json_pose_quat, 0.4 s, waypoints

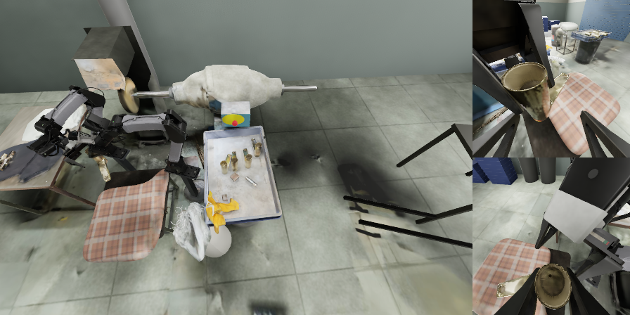R -149 83 281, -46 67 -58, 83 56 -1, 39. L -163 110 241, -17 -92 -36, -98 18 0, 92. Camera -431 -720 1027, 51 14 -85, 27 -96 0
{"right": {"position": [-0.149, 0.083, 0.281], "rotation": [0.405, -0.422, -0.784, -0.209], "gripper": 0.039}, "left": {"position": [-0.163, 0.110, 0.241], "rotation": [0.436, 0.526, -0.634, 0.363], "gripper": 0.092}}

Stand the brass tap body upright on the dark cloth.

{"right": {"position": [-0.158, 0.107, 0.275], "rotation": [0.398, -0.424, -0.786, -0.211], "gripper": 0.000}}
